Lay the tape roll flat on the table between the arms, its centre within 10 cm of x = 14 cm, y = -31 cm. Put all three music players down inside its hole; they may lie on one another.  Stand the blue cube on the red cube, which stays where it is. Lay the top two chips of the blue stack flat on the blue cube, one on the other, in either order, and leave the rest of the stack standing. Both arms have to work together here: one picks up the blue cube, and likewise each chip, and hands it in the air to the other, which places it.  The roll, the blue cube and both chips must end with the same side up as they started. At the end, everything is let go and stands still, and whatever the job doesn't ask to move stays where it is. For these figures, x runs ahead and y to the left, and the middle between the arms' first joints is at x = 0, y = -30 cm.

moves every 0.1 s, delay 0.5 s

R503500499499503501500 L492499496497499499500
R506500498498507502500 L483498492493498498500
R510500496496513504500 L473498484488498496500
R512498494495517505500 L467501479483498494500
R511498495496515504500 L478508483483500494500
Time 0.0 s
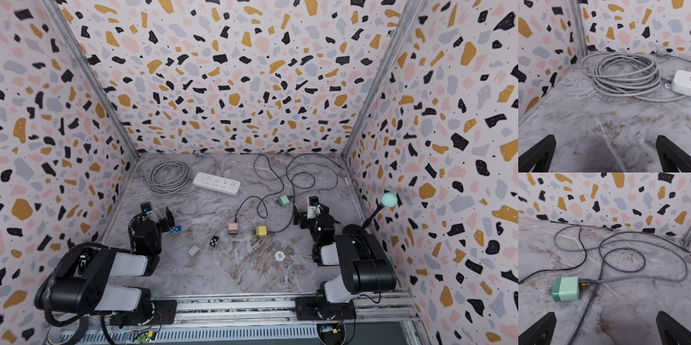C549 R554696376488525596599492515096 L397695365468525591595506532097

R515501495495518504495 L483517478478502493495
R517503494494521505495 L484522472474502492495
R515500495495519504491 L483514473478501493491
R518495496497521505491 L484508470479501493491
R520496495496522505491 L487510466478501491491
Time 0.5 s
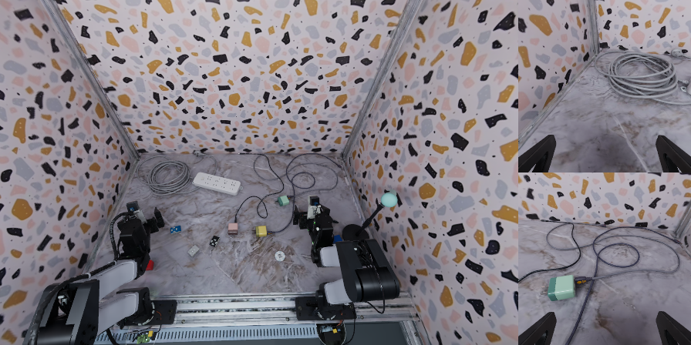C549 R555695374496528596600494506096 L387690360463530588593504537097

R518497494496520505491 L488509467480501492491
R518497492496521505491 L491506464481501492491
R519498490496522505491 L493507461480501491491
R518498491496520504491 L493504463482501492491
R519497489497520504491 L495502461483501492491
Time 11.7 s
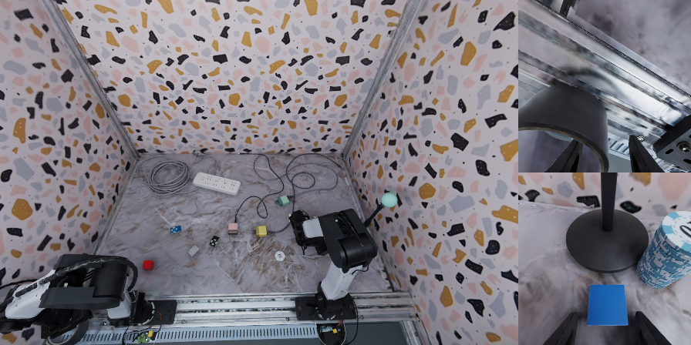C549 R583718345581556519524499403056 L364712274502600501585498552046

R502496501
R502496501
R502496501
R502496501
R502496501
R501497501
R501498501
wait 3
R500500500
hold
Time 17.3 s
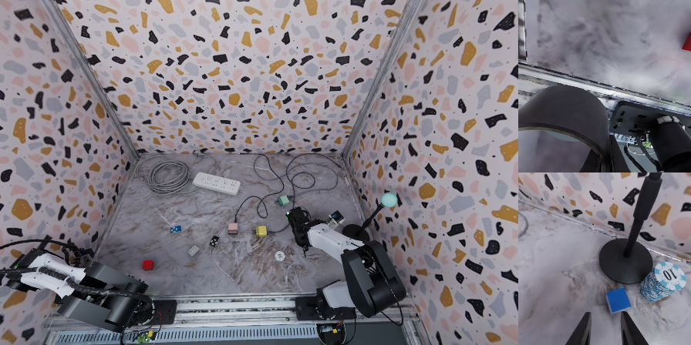C549 R578699347576552538547496412041 L375697291508600499595493531009

R496512504496484511500 L538490523499503497500
R493509507497486510500 L527492515
R491508509498487509500 L527493514499499498500
R490507509499488508500 L530494515499501498500
R492507507499489508500 L538494520499506498500
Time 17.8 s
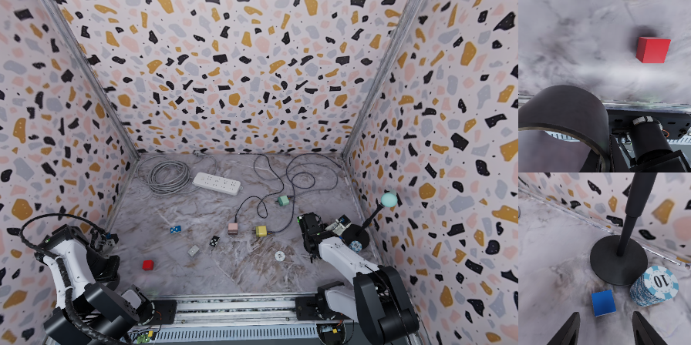C549 R583702342569559542555494417052 L388695303507600494599493509009

R492504508500491507500 L528496515499501498500
R492503508501492506500 L528497513498500498500
R492503509502492506500 L531497514499501499500
R493503508502493506500 L540497518499505499500
R493501509503494506500 L529497515
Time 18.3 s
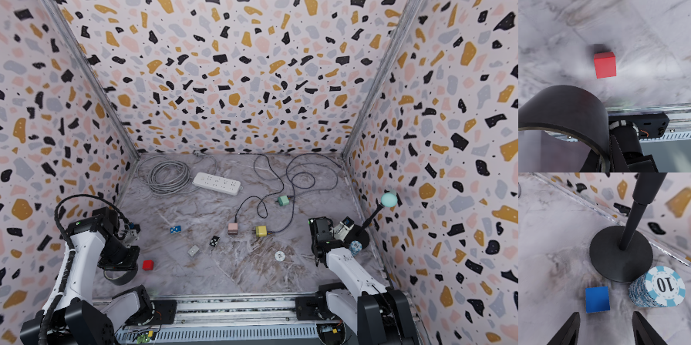C549 R584705341562565545563494423052 L400693309508599492600492498009

R492500510503494505500 L530498513501500499500
R491499509503495505500 L533497511501501499500
R492499509503496505500 L543497511501505499500
R492499509504497505500 L532497510
R493499509504497504500 L532497509502500499500
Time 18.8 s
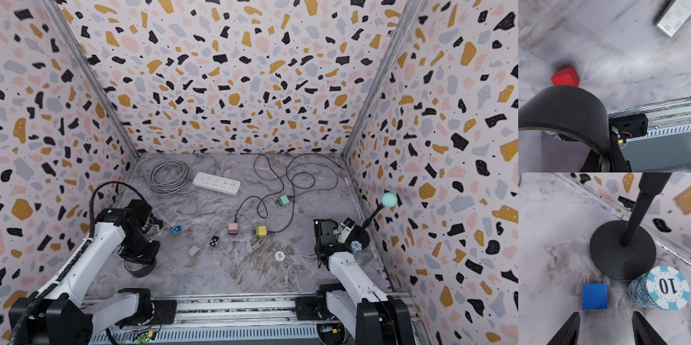C549 R584706340558568546567493426052 L414693314507599488598491485009

R493499509504497504500 L535496507502501499500
R493499509504497504500 L544495506503504499500
R493499509504497504500 L533496506502501498500
R493499509503497504500 L533496506503500498500
R493499508503497504500 L536496505503501499500
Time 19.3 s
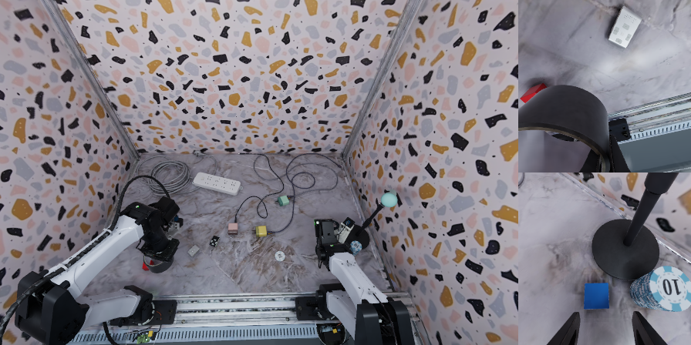C549 R584706341556568547568494427052 L427693316506599487597491476009

R494499508503497504500 L545496504503504499500
R494499507503497503500 L534497506503502499500
R495498507503498503500 L533499506503501499500
R495498506503498503500 L536500505503502500500
R495499506503498503500 L545501504504504500500
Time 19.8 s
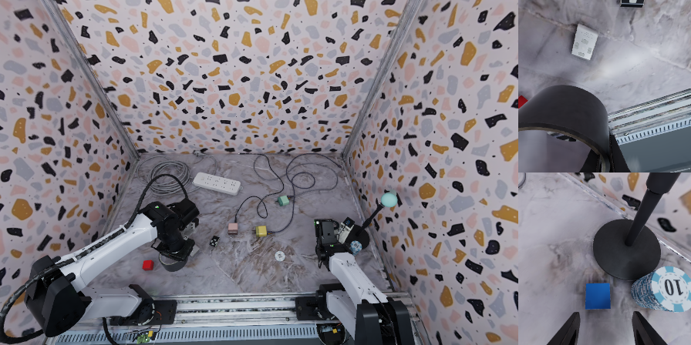C549 R583706341556568547568495427052 L440692316506599489594491468009

R495498506503498503500 L534502505504502500500
R495499506502498503500 L532505506504502500500
R495499506502498503500 L533507505504502501500
R495499506502498503500 L542510506505504502500
R495499506502498503500 L534508505504503501500
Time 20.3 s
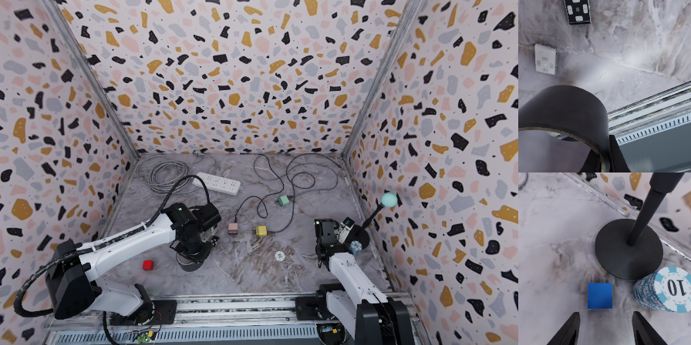C549 R583706341555569548569495428052 L455692315505599490591491459009

R495499506502498503500 L532511506505502501500
R496498505502498502500 L530514505505502502500
R498498505 L532517505505503502500
R499498504 L531517503504503502500
R499498503 L524515505504502501500
